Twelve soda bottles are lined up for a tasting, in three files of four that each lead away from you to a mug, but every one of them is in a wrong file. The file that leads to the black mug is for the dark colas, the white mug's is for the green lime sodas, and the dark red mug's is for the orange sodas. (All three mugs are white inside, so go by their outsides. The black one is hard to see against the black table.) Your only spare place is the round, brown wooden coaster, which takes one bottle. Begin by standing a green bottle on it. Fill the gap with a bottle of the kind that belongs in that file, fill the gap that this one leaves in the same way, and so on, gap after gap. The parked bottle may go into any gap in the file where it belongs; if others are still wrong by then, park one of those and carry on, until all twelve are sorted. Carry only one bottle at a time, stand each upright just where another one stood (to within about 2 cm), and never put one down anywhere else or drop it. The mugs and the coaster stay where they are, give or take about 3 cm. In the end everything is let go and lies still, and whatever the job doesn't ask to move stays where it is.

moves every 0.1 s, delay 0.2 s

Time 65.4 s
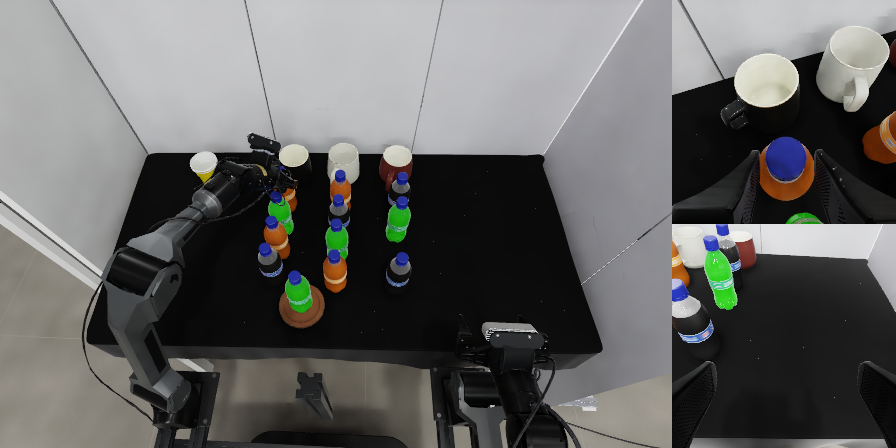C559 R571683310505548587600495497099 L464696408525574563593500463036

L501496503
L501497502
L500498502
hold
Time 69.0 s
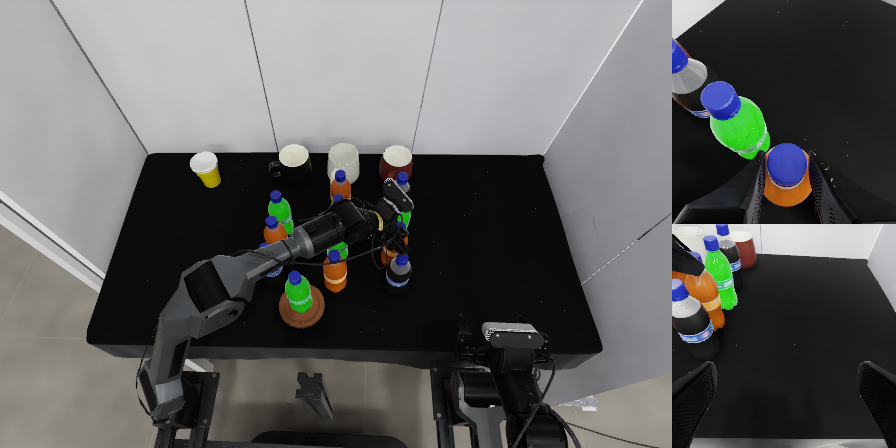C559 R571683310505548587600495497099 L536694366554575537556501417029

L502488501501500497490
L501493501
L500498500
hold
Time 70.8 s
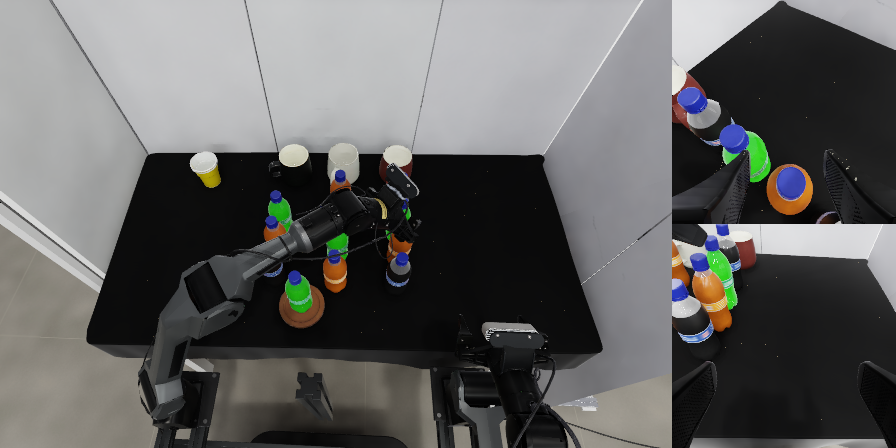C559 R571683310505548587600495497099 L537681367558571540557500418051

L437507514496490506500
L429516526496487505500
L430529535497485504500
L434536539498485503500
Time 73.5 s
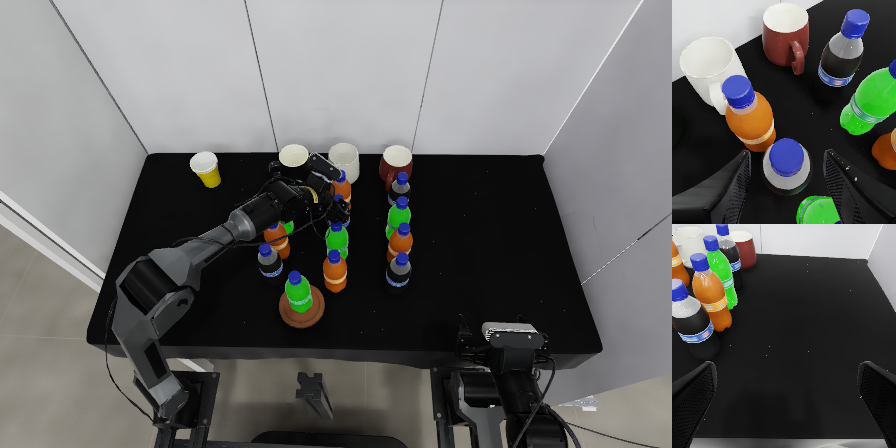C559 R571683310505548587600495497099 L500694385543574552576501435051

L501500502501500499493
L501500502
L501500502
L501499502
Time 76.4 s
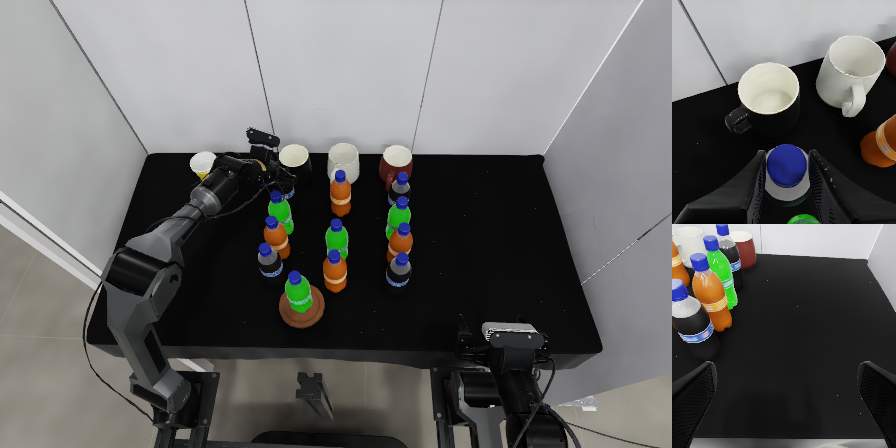C559 R571683310505548587600495497099 L464691408525573563593500463028

hold
hold
hold
hold
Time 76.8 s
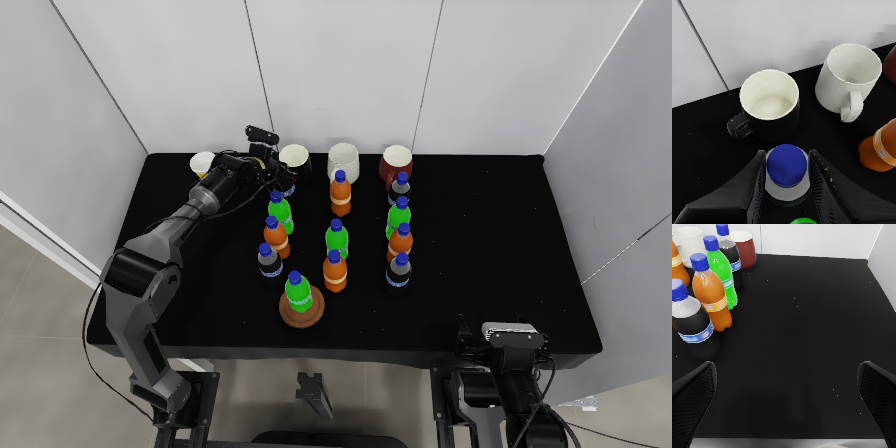C559 R571683310505548587600495497099 L464690409525572564593500463028

L500512498
L500523497
L499525496
L499523496
L499514498498500500524
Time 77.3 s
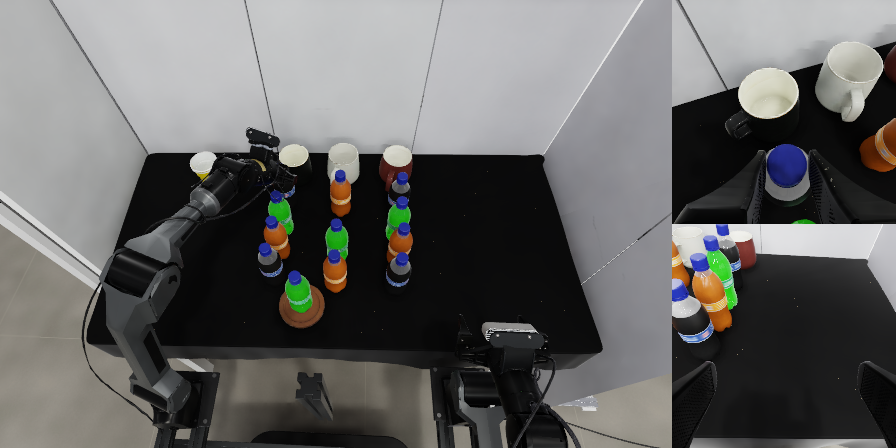C559 R571683310505548587600495497099 L464694408526572564593501462028

L500509499499500500524
L497497488497500501516
L494486477494500502500
L495486457493503503500
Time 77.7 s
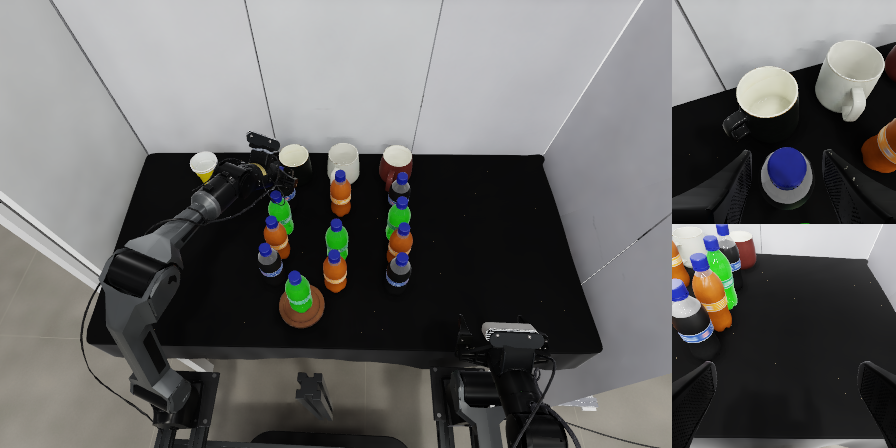C559 R571683310505548587600495497099 L465692409527570567593501462051

L498492441493505503500
L495506440494504503500
L490517447493503503500
L490523467493501503500
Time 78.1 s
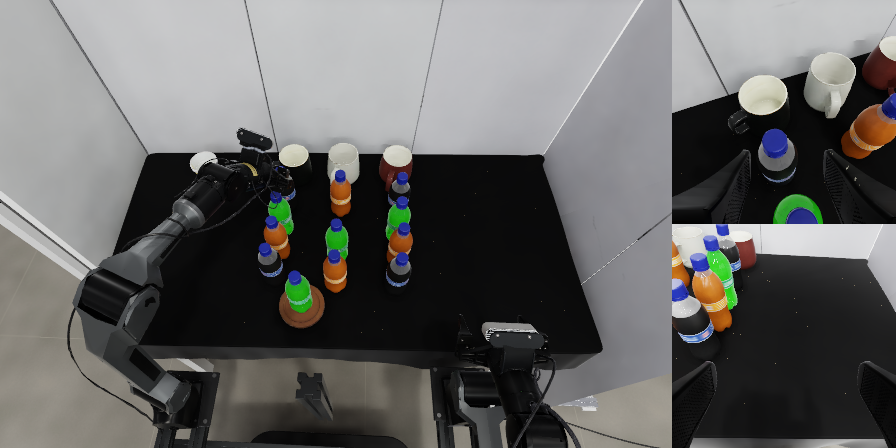C559 R571683310505548587600495497099 L464680395530568567591500459051

L493522483494500503500
L497521491495500503500
L498521493494500502500
L498521493494500502500
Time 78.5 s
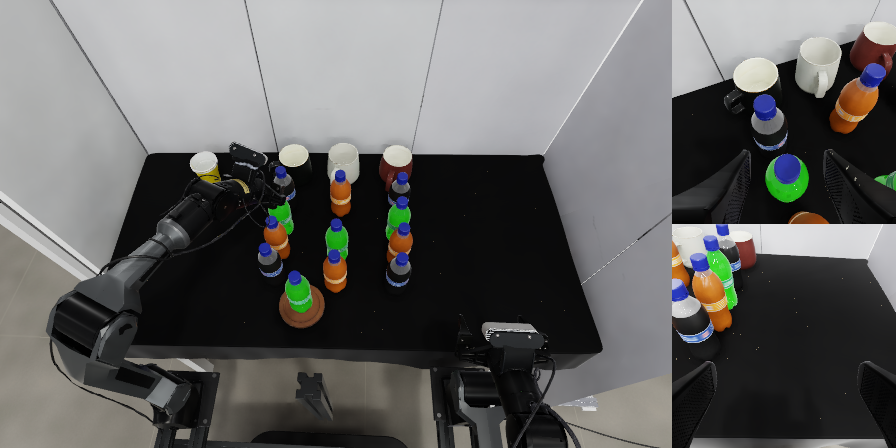C559 R571683310505548587600495497099 L462681388530569566591501458051

L497521494494500502500
L498518495495500502500
L498512497496500502500
L499509498497499501500
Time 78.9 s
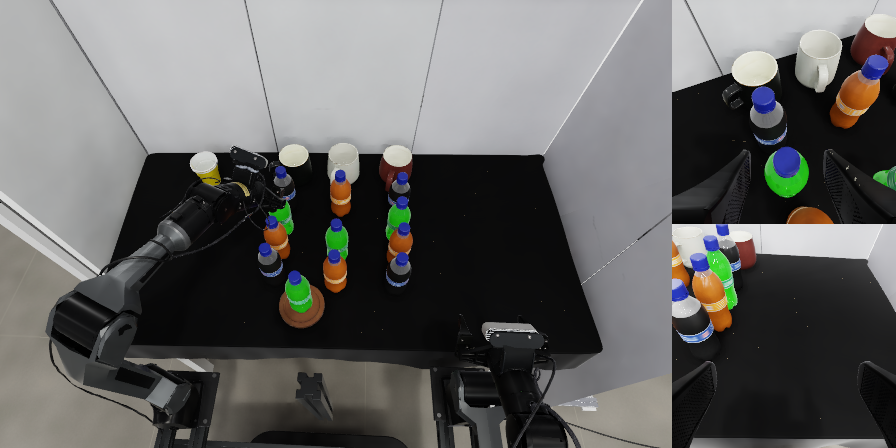C559 R571683310505548587600495497099 L462683387530571564591500458051

L499506499
L499505499
L500503499
hold
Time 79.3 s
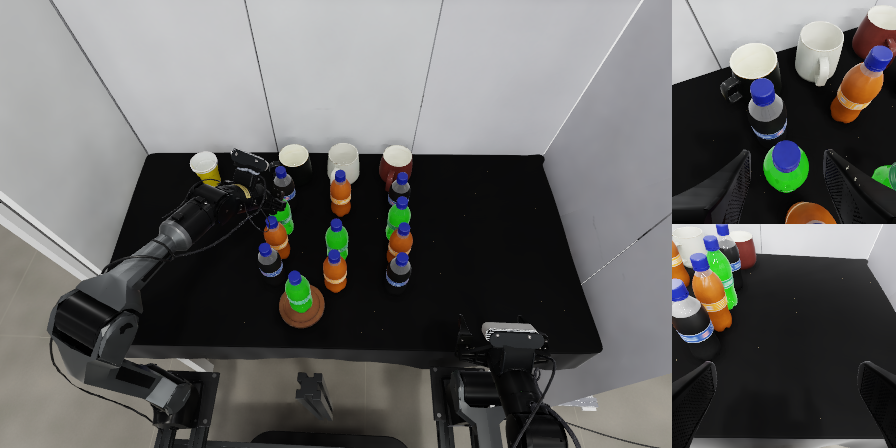C559 R571683310505548587600495497099 L462685386529572563591500458051

hold
hold
hold
L502511505
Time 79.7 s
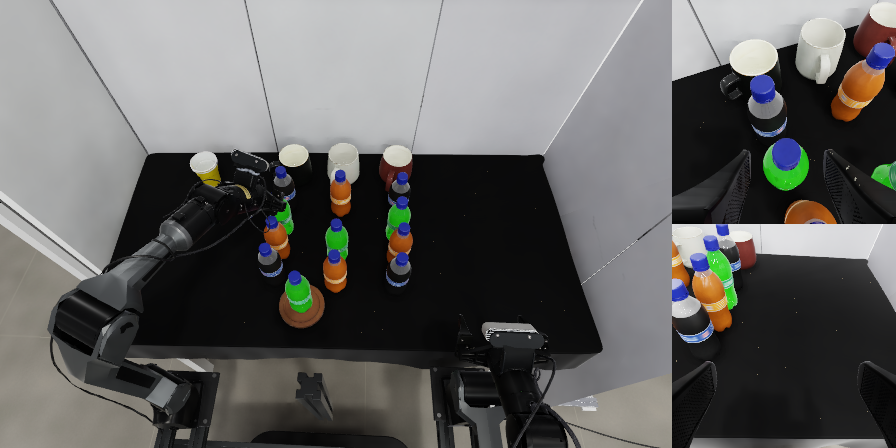C559 R571683310505548587600495497099 L462686386529573563591500459051

L504522509
L505526511
L505523512
L504511510503500499485
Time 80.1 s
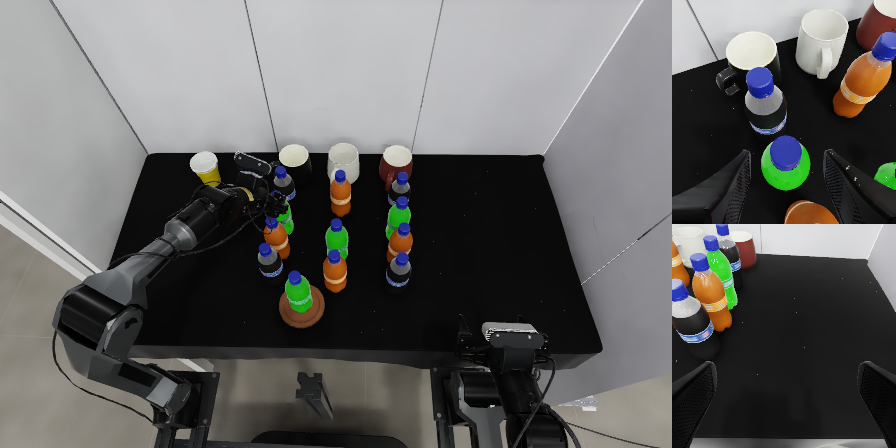C559 R571683310505548587600495497099 L462692387528574561591500458051

L502502507503500499485
L501497505503500499492
L501496503
L500496503
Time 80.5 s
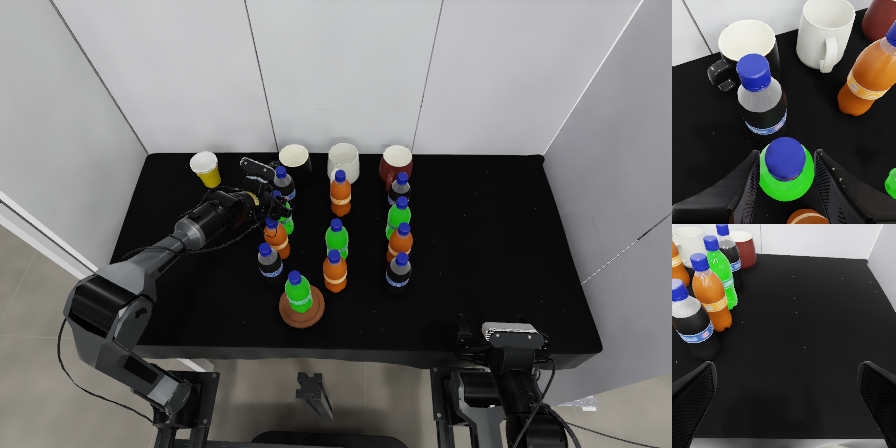C559 R571683310505548587600495497099 L463696389528574561591500458036

L501496503
L500497503
L500497502
L500495501500500500476
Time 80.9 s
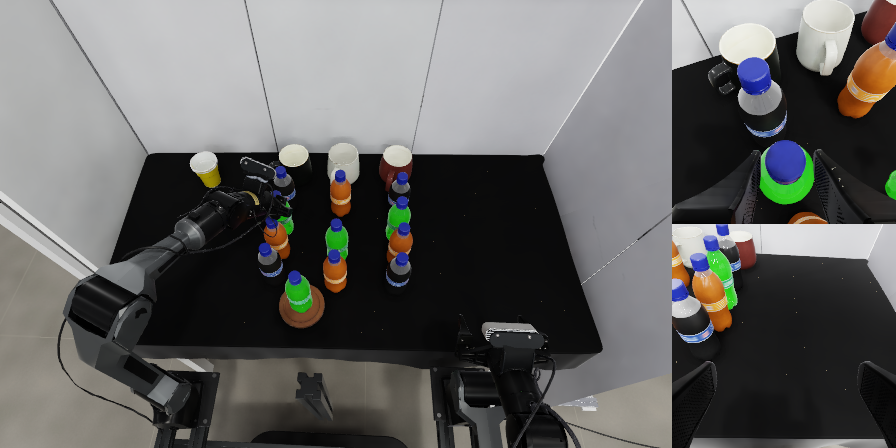C559 R571683310505548587600495497099 L463695390528573562591501458036

L499492500500500500476
L505476500500502500483
L511461499499503500484
L529455498500507500484
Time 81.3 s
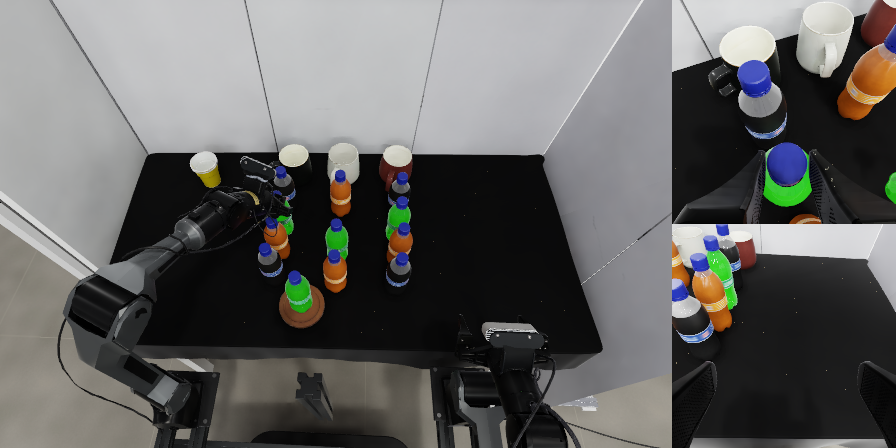C559 R571683310505548587600495497099 L463695389528574561591501458029

L546453498502510498490
L561467496503513498490
L569479495503515498490
L569493495503514498490
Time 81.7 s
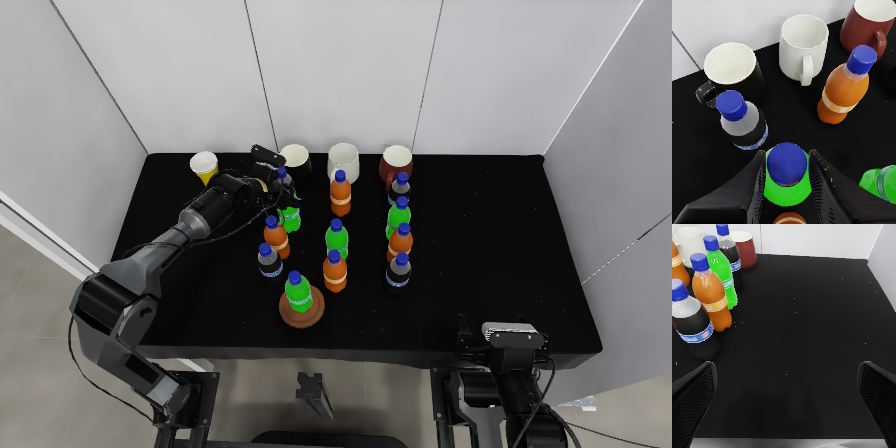C559 R571683310505548587600495497099 L475685389532575557587501450029

L565500495504513498490
L550505497504509497490
L537506500505507496490
L522496504506503495490
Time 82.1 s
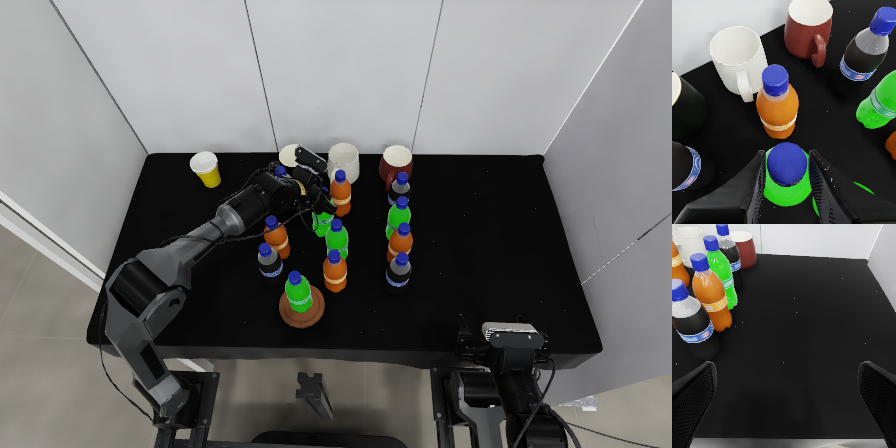C559 R571683310505548587600495497099 L496691385539577550578500438029

L512487506506502495490
L506483504505501496490
L505483503505501496490
L504483503505500497490
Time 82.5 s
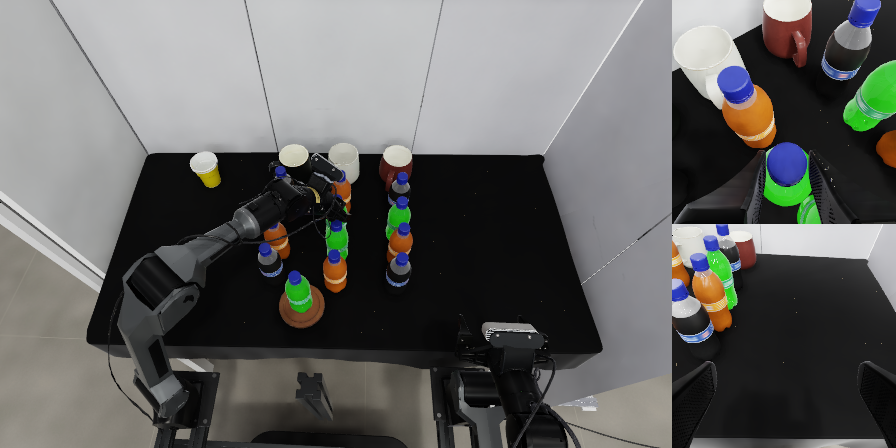C559 R571683310505548587600495497099 L500695386542576550577500436028

L504483503504500497490
L504484502504500497490
L503485502503500497490
L503487502503500497490
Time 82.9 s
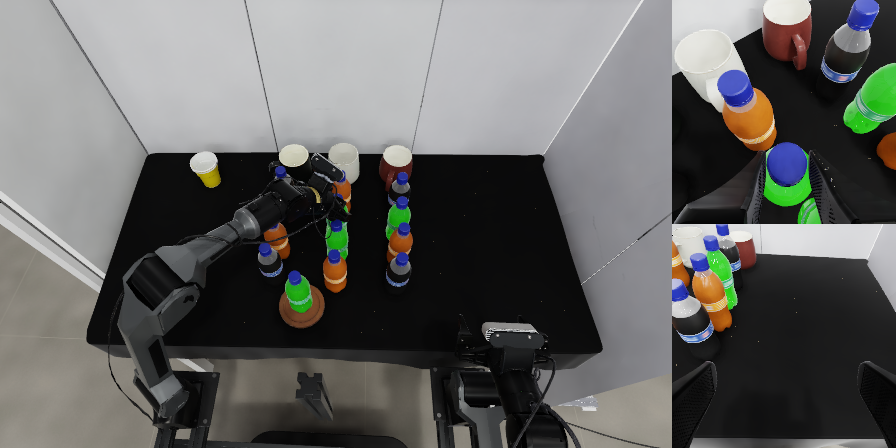C559 R571683310505548587600495497099 L500694386542575551577501436028

L502491502
L501496501
hold
hold
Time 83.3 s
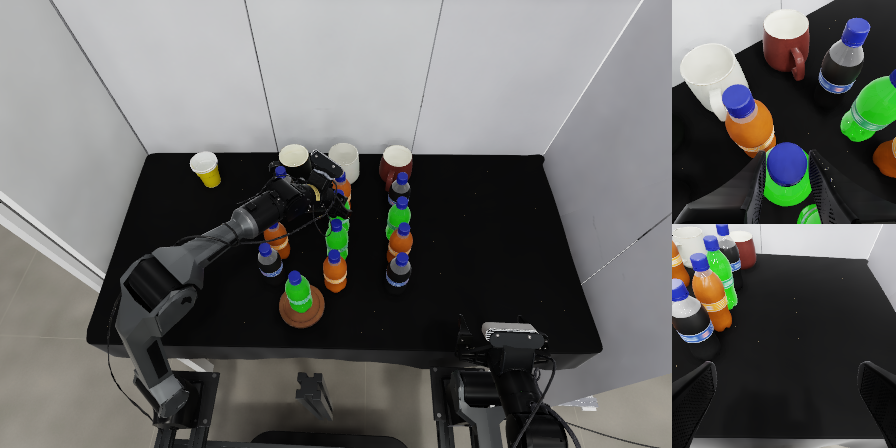C559 R571683310505548587600495497099 L501691387544572553577501436028

hold
L499513499
L498525498
R499492506499499500460 L498527497
R498485511498498500460 L497525497498500502490
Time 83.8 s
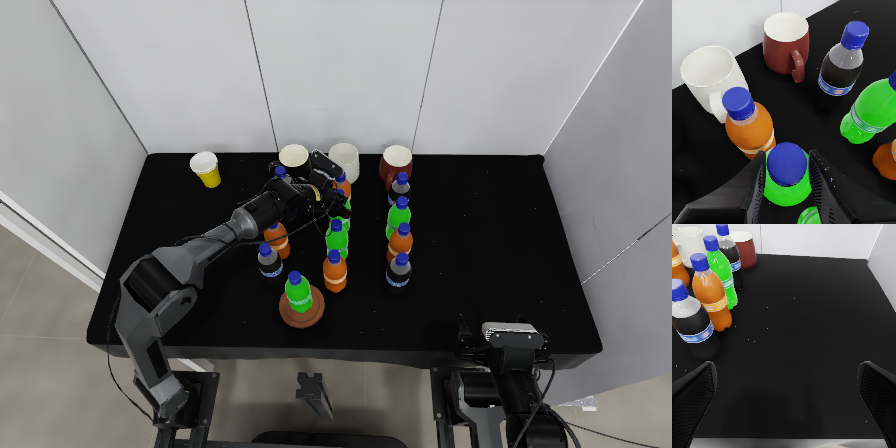C559 R571683310505548587600495497099 L501692387545571554577500436028

R496472525497497501469 L498517499498500502524
R494462536497495501487 L498513499498500502524
R491459550496494501500 L496498496497500503516
R488460559496494502500 L493484492495500505500
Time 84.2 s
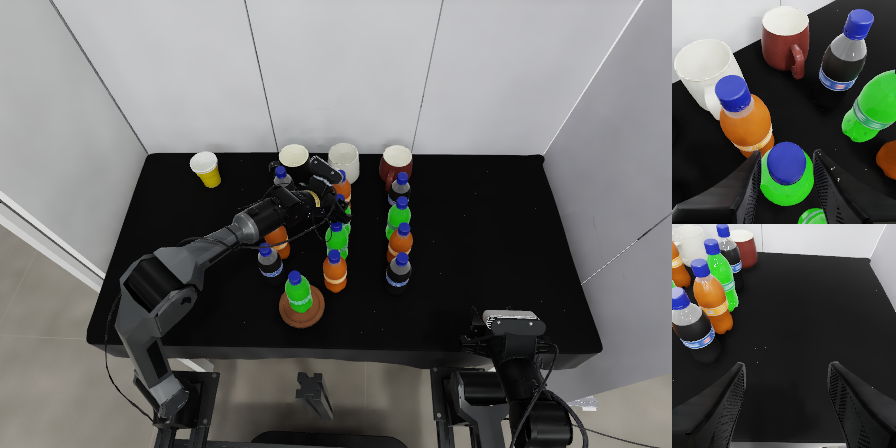C559 R570677316503553585600495499053 L502694387546570555577500436049

R485467566495494501500 L481480484494500506500
R483473570496494501500 L470484476493499507500
R480483572496495501500 L455495468493497507500
R481489573496495501500 L443505463492496507500
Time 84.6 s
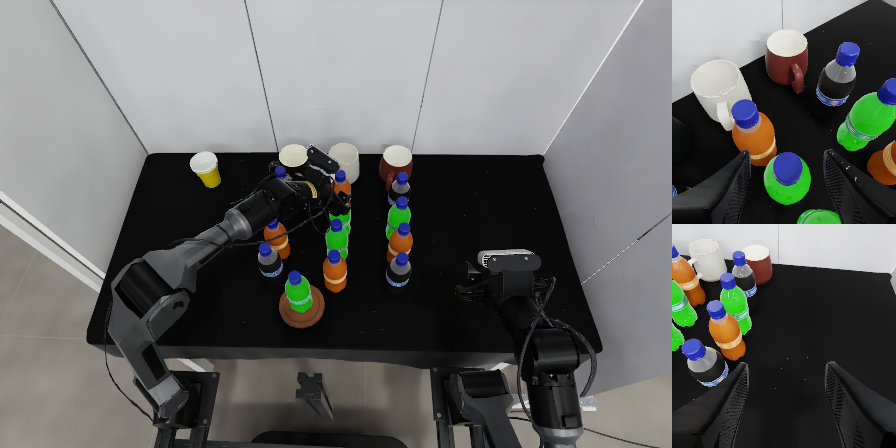C559 R565666336495559581600497508053 L499681385546568556577500436051

R478497572496495501500 L432513459492494506500
R476503571496495500500 L427516456493492506500
R473511569497495500500 L425519454493491505500
R472516568497495500500 L425520454494490505500
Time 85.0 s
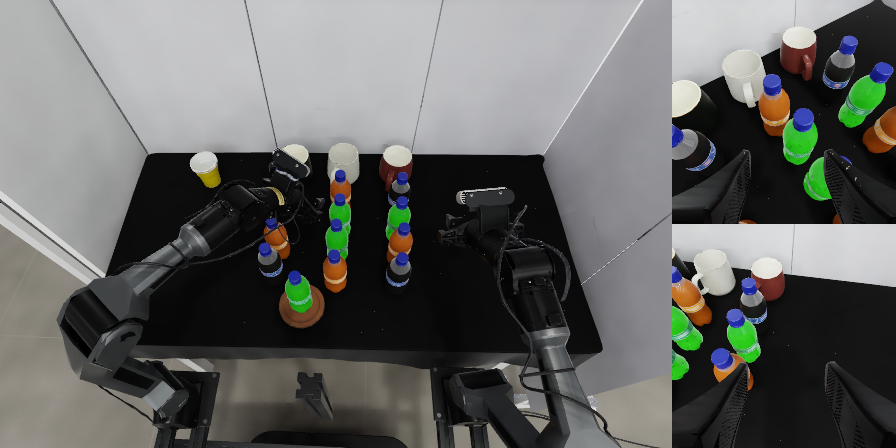C559 R559665360492565576599498513053 L480674373543569559581500441051

R470522565497496501500 L425522455493488505500
R470525563497496501500 L425523455493486504500
R470528557497496501500 L429525457493485504500
R471530551498496500500 L434527458492484504500
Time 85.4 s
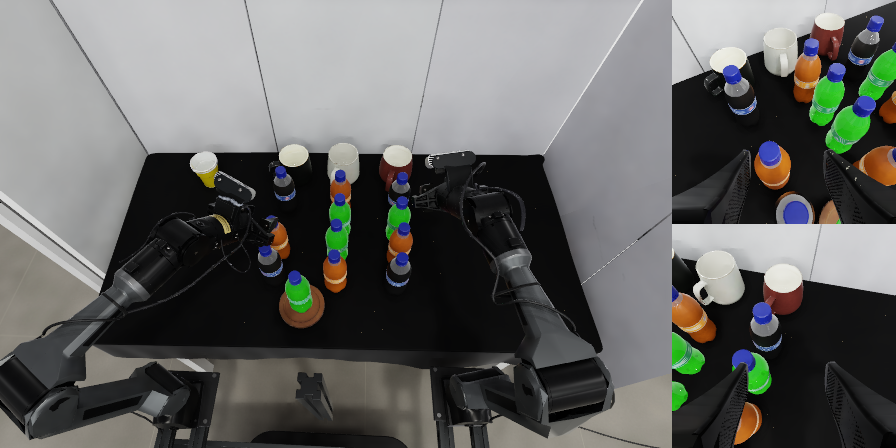C559 R549674383488570571598499518053 L456672359536567565587500451051

R476526539499497500500 L446527465492486504500
R481520530499498501500 L455527471491487503500
R489510518 L472526481491492504500
R494502510 L486525488491496504500
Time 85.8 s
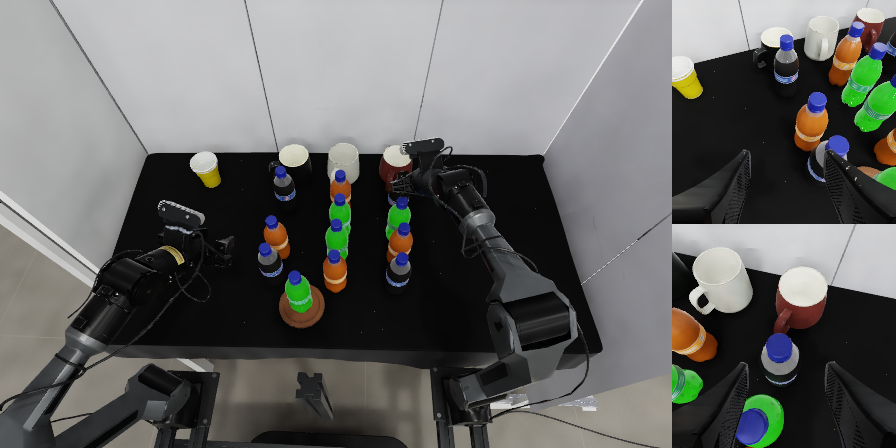C559 R542685396485573567598500522053 L438672348526565571594500466051

R497497505 L495525492491499504500
R497496503 L496524494491500504500
R497497503 L496524494491500504500
R497497503 L496524494491500504500
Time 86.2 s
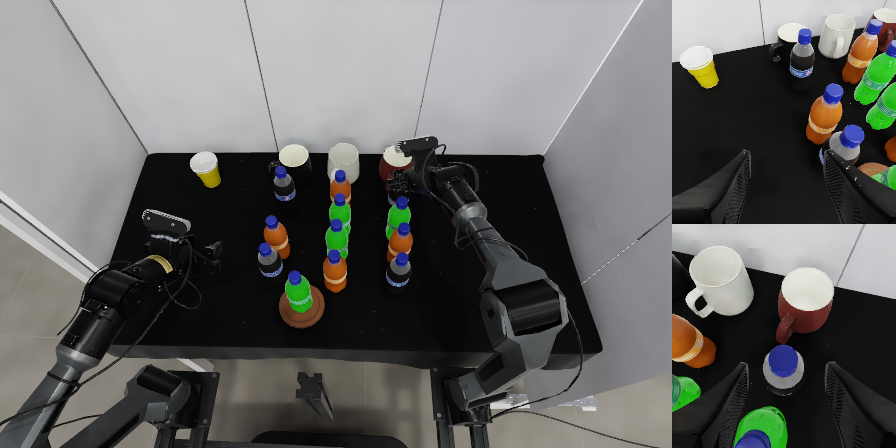C559 R541686398485573566598500522053 L435672347523565572595500469051

R498498502 L497520495492500503500
L499512497495500501500
L500506499
L500504500
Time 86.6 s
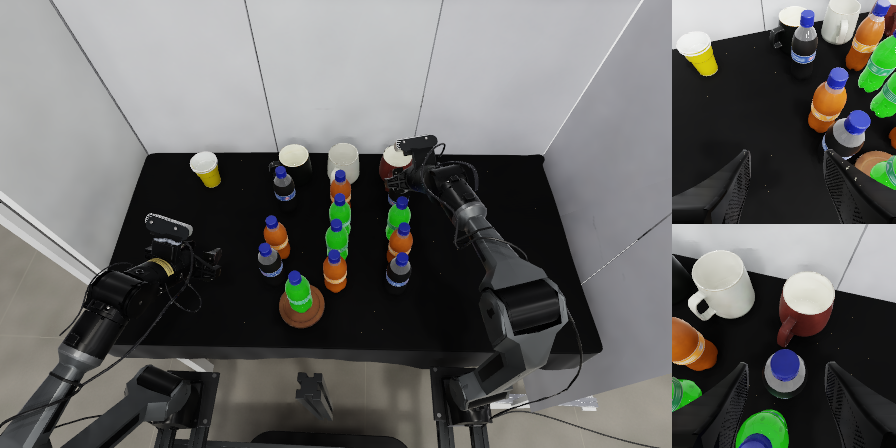C559 R541685399485572567597500522053 L434677345522570568595500469051

L500502500
hold
hold
hold
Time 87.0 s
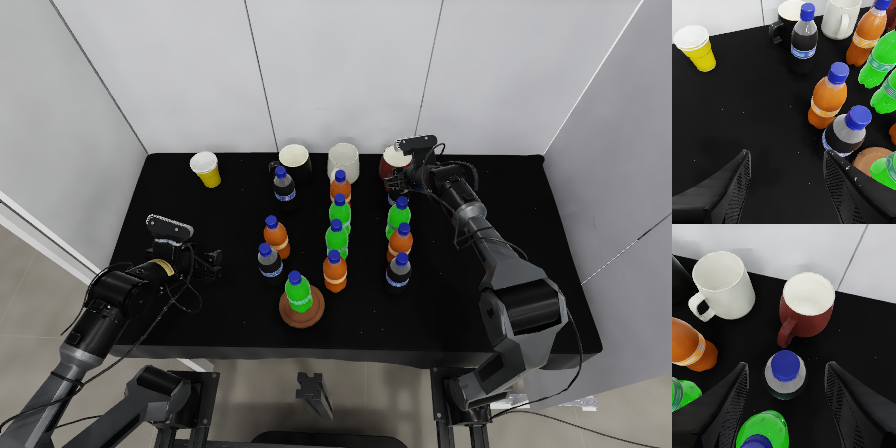C559 R540685399485572567597500522053 L434678345522571568595500469051

hold
R498512505
R497523510
R496528511
R496528509
R498518505500499499484
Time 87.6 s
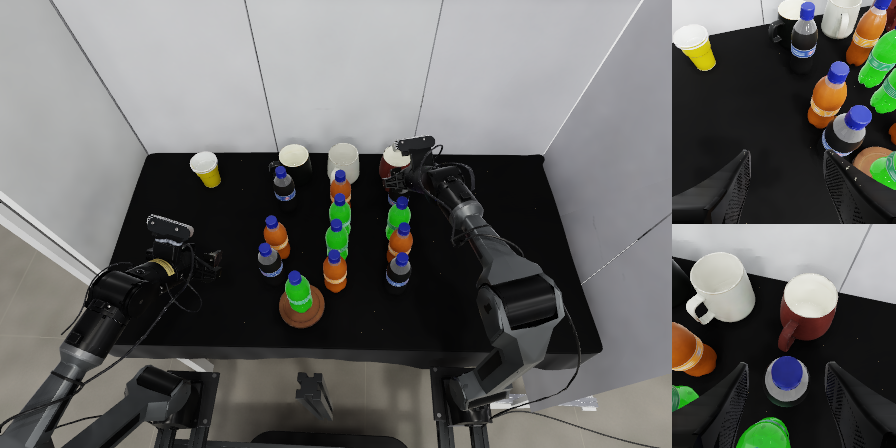C559 R539690402484572568598501522053 L434678345522571567595500469051

R500509502500499499484
R501503500500499499492
R502502499
R502502499
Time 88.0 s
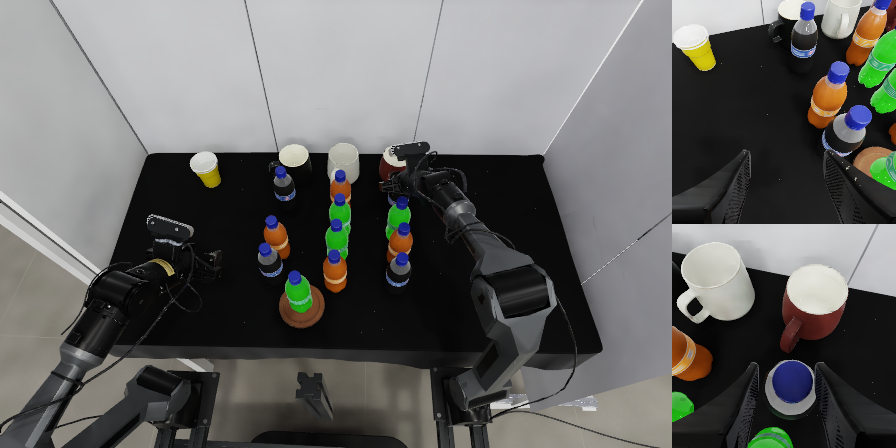C559 R538694403484572567598502522037 L434678345522571567595500469051

R502502499
R502502499
R502502499
R501497499500500499475
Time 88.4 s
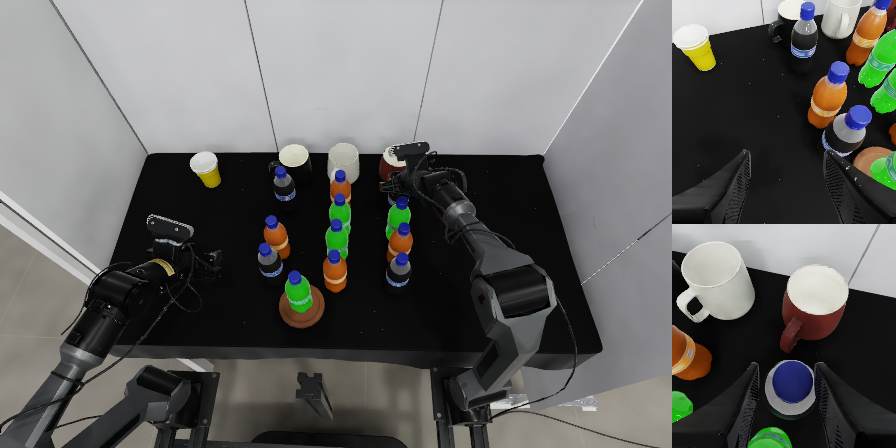C559 R538694403484572567597501523037 L434678345522571567595500469051

R500493500500500499475
R497475498501499500484
R495458497502499500484
R488437494504497501484
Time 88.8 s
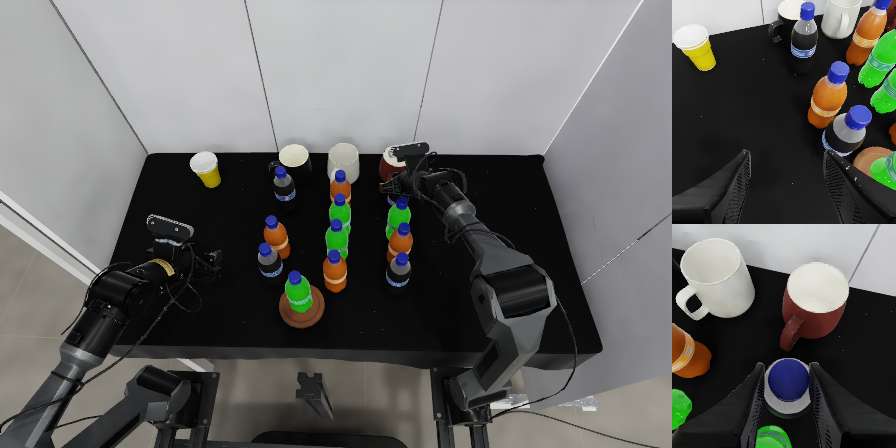C559 R539695402484573566597501523029 L434678345522571567595500469051

R481418492507495502490
R475406489509494503490
R471404486509493503490
R464408484509491503490
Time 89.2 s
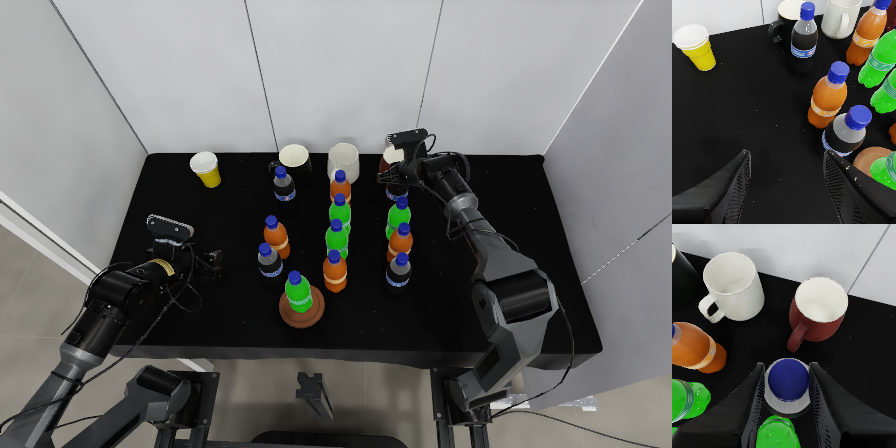C559 R534677401482573565596500527029 L434678345522571567595500469051

R460413482508490503490
R449428483508487504490
R441442484508486504490
R433463486507485504490
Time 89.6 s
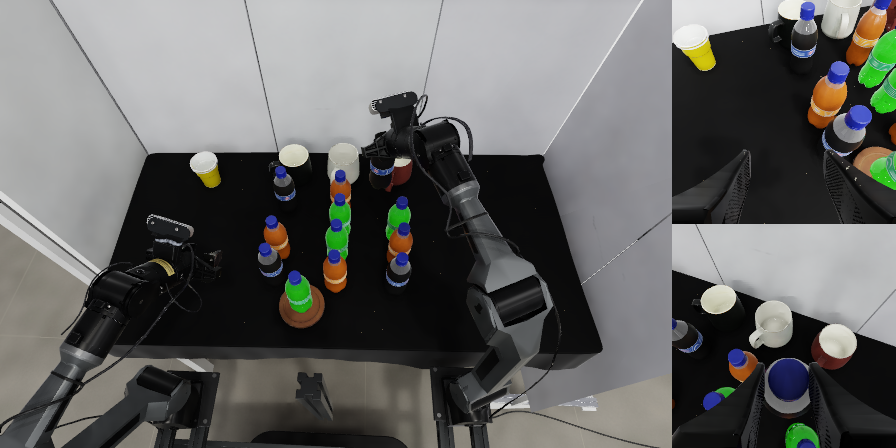C559 R520651397473568568593500537029 L434678345522571567595500469051

R429477487506485504490
R428495489504485503490
R428508490503486502490
R435524491501487501490
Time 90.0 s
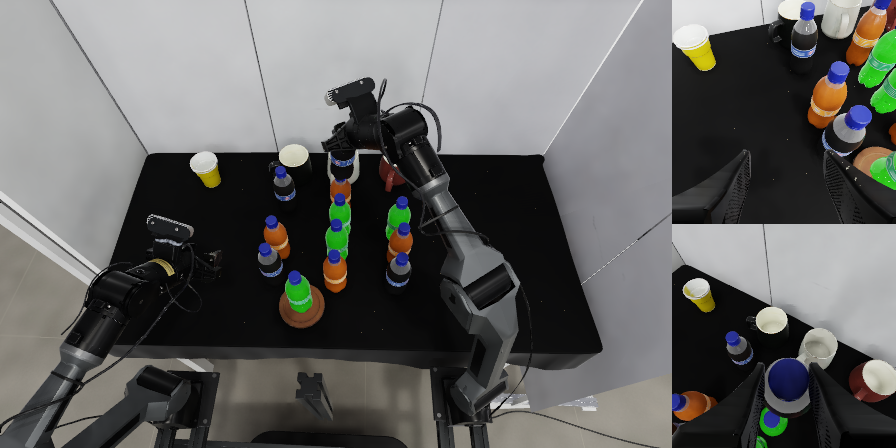C559 R496646394459565565585500553029 L434678345522571567595500469051

R441534494501489501490
R448544496500491500490
R453552498500492500490
R459554499500494500490
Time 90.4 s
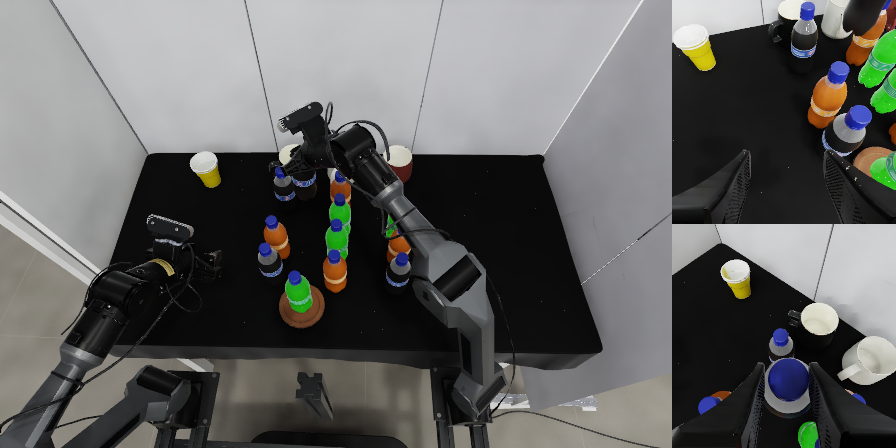C559 R476663391454570555577500564029 L434678345522571567595500469051

R463552500500495501490
R471537500501496502490
R478524501502497503490
R487503501504499504490
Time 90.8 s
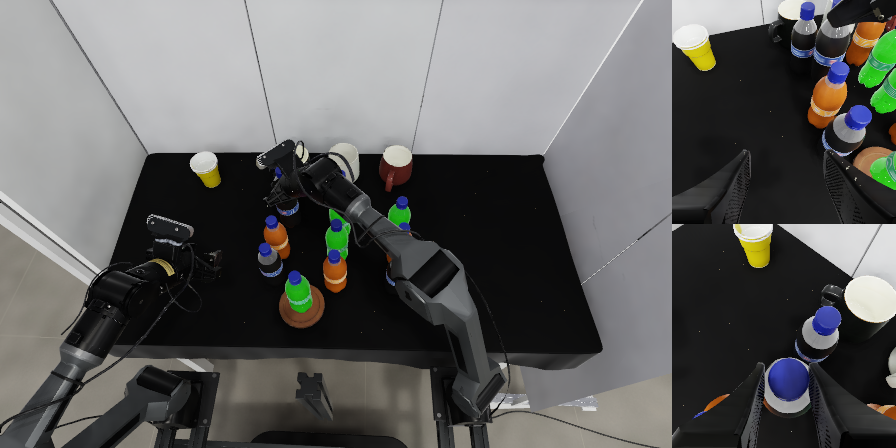C559 R465689390455575547572500569029 L434678345522571567595500469051

R492487502505500505490
R494480502505500505490
R496480501504500504490
R496480501504500504490
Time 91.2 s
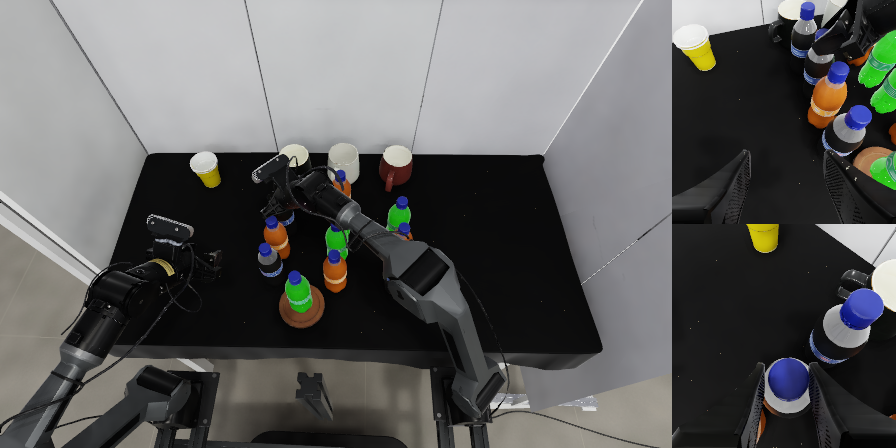C559 R463695389454576547571500570029 L434678345522571567595500469051

R496480501504500504490
R497481502504500504490
R498483502503500503490
R499486502502500503490
R499492501
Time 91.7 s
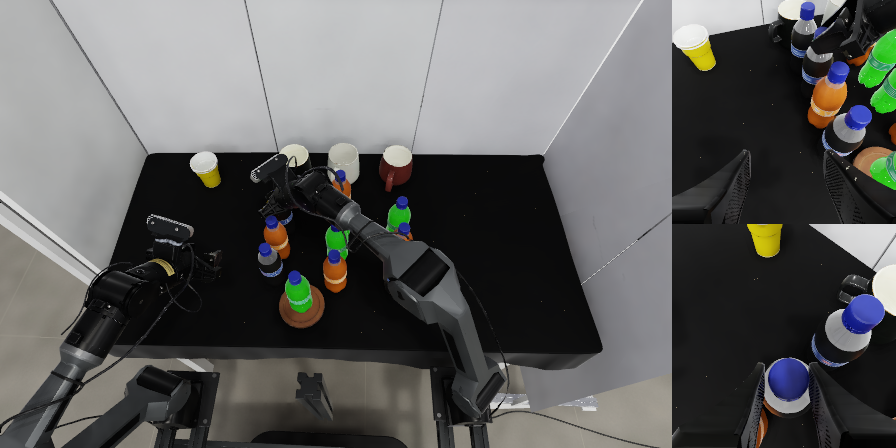C559 R462692390452574548571500570029 L434678345522571567595500469051

R500498500
hold
hold
hold
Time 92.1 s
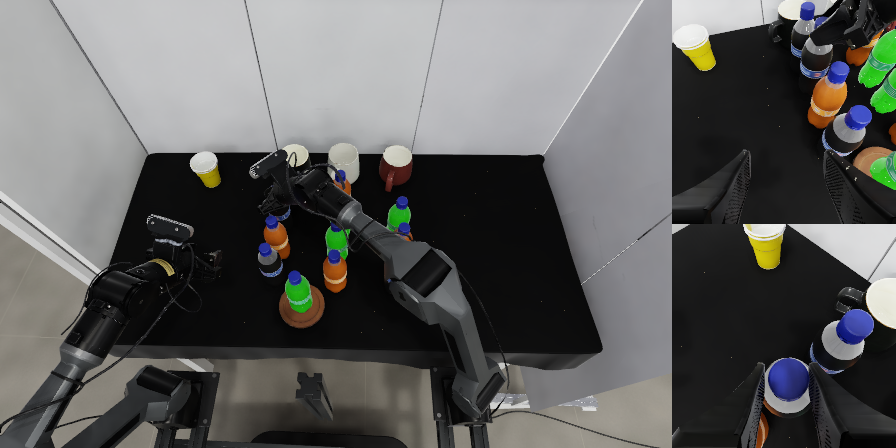C559 R462690390451572549571500570029 L434678345522571567595500469051

R501514500
R502525500
R502527499
R501523499499500499490
R500511499500500499524
R502511499499500498524
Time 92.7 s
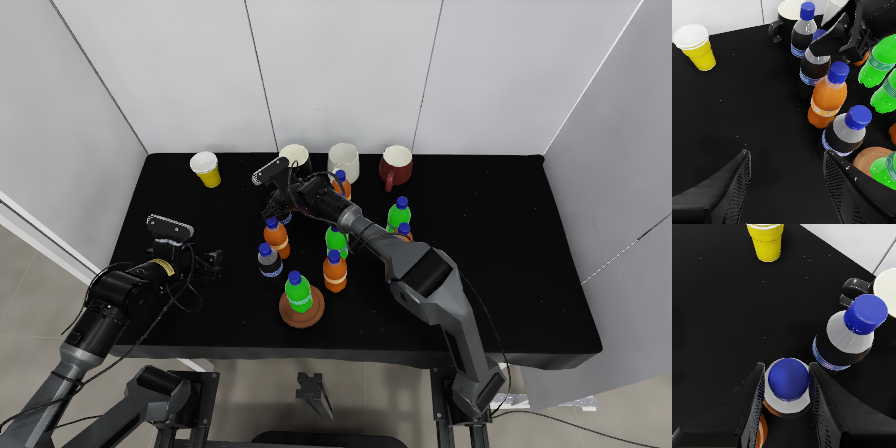C559 R461695390450571550571500571029 L434678345522571567595500469051

R501498500496500496517
R501489500493500493500
R510486493492501492500
R520492486492501491500
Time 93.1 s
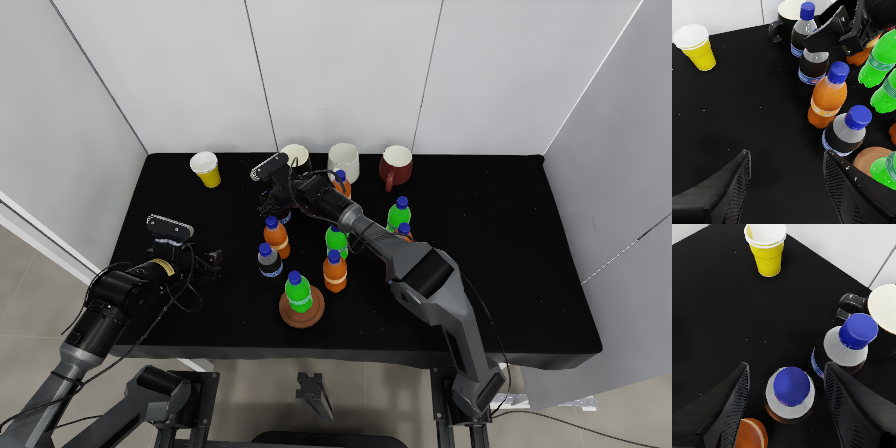C559 R460687391448568552571500570051 L434678345522571567595500469051

R537501487492504492500
R549502492493506493500
R565508506494511495500
R576515518495514496500
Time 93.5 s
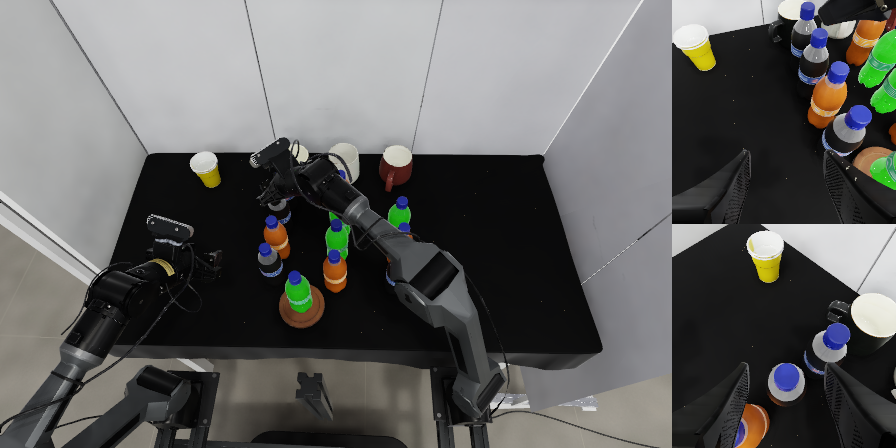C559 R467677388451570551573500569051 L434678345522571567595500469051

R575526527496516497500
R570532531497516498500
R554535527497513498500
R542535522497510497500
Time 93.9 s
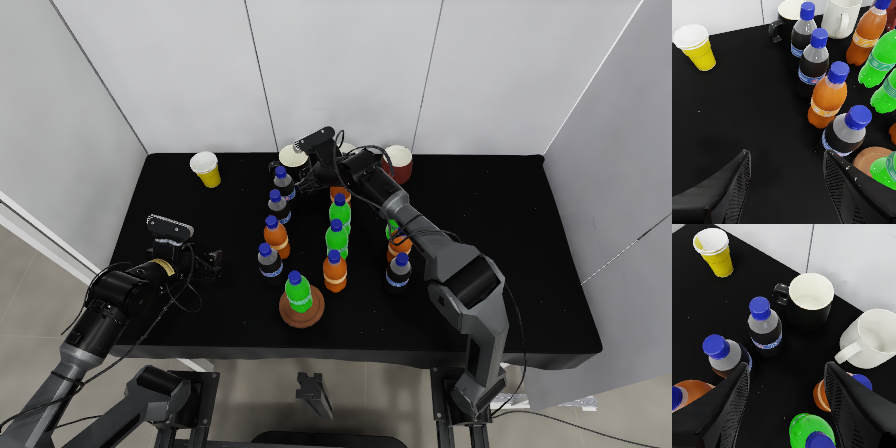C559 R491677396460570559583501555051 L434678345522571567595500469051

R525529512497506497500
R513524504496503497500
R506521499496501497500
R504520497495500496500
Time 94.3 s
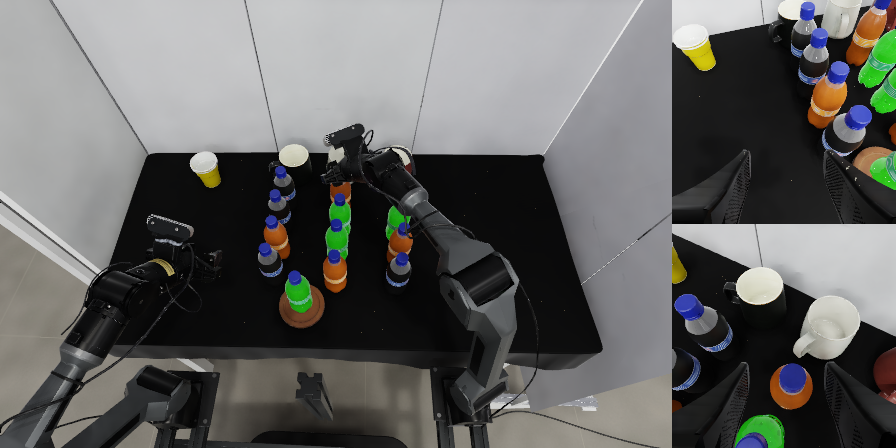C559 R501681403465569564588501548051 L434678345522571567595500469051

R503520496495500496500
R504520496495500496500
R503519497495500497500
R503515498496500497500
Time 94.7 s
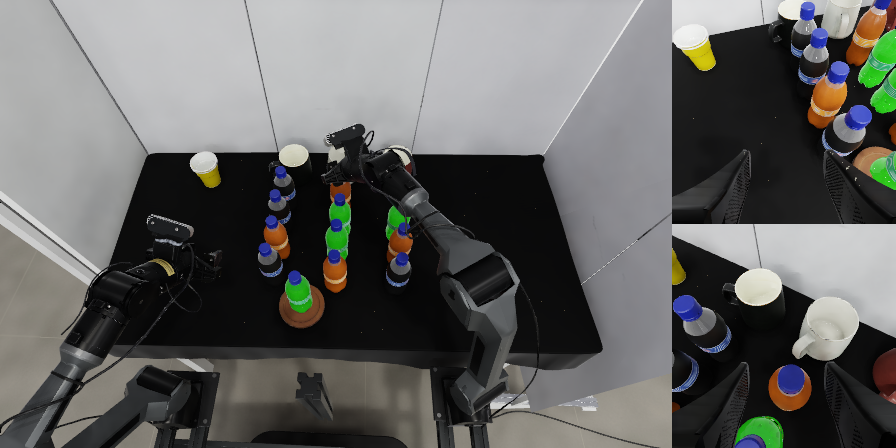C559 R501682402465569563588501548051 L434678345522571567595500469051

R501511498497500498500
R501507499
R500504500
hold
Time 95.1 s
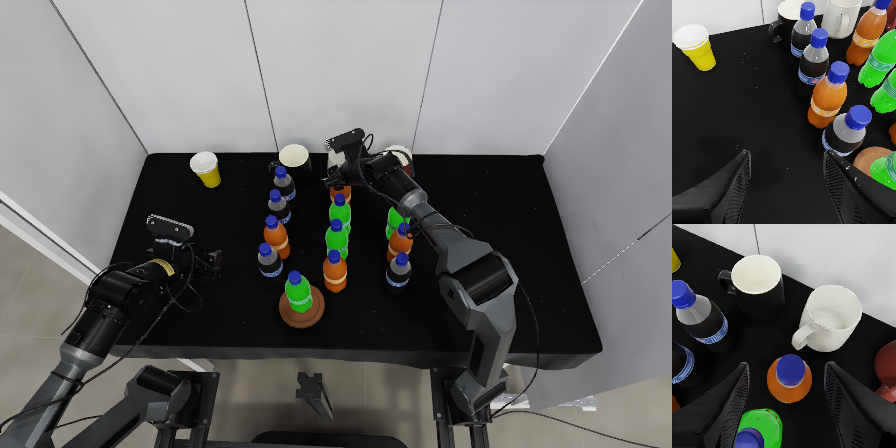C559 R502685402466572561588500548051 L434678345522571567595500469051

hold
hold
hold
R498510505
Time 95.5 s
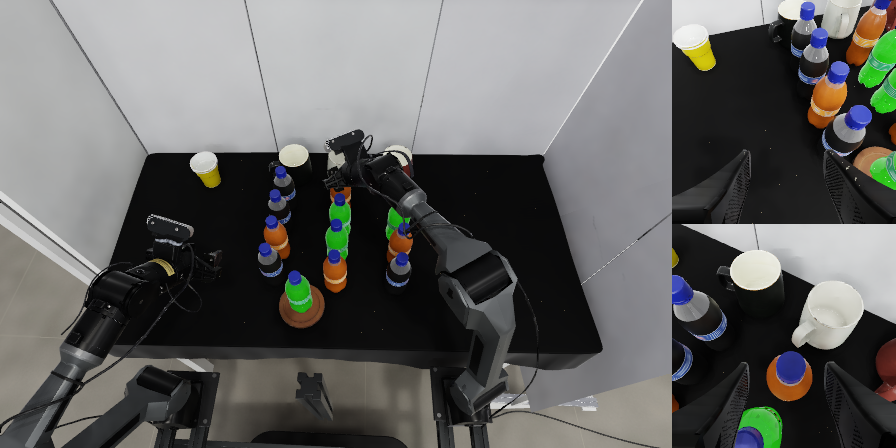C559 R502686402467572561588500548051 L434678345522571567595500469051

R496522509
R496526511
R496525512
R498514509501501501485
R499504506501501501485
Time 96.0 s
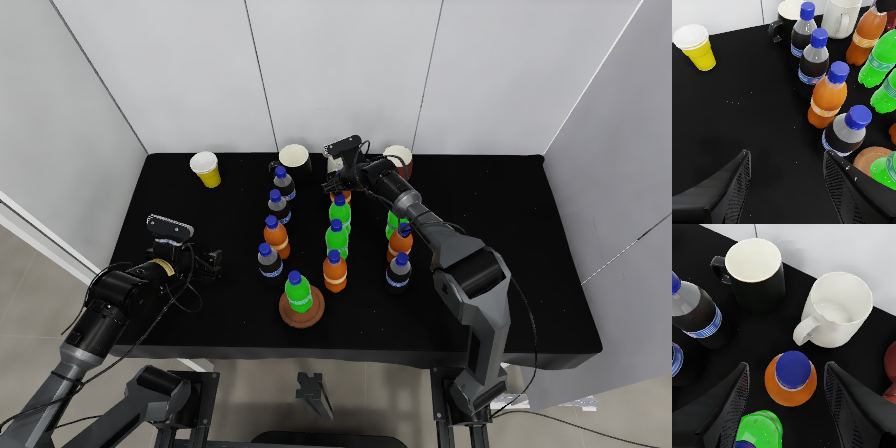C559 R501694404467573559588500548051 L434678345522571567595500469051

R500498504502501501492
R501497503
R500497503
R500497503
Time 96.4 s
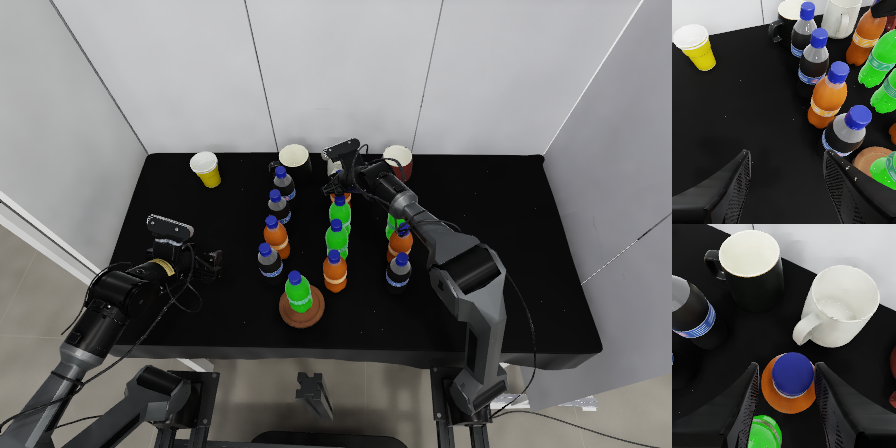C559 R501695404468573560588500548037 L434678345522571567595500469051

R500498502
hold
R501496501500500500475
R501492500500500500475
